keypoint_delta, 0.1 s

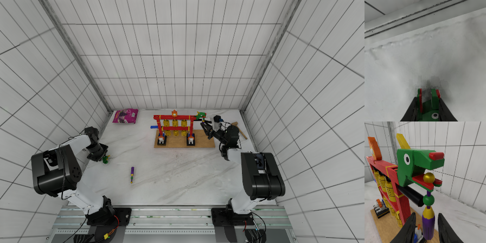R 125 594 483, -68 1 73, 73 2 68, 30. L -514 768 347, -18 98 4, 28 1 96, 28. Camera 794, -1 77 64, 100 1 0

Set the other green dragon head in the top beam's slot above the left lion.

R500500500497500497503500503 L501467501491498493499500520
